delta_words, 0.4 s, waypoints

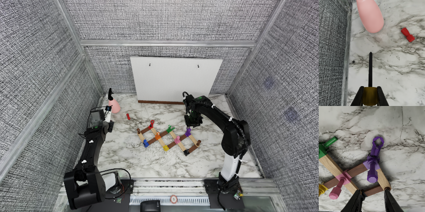R 210 765 453, 0 100 0, 100 0 6, 36. L -339 725 455, -22 72 66, 95 32 -4, 19. Camera 886, 0 77 64, 100 0 0

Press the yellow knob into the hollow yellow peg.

R tipaway 0 close 1 L right 74 up 6 near 30 tipnear 12 cw 24 tipleft 14 close 13
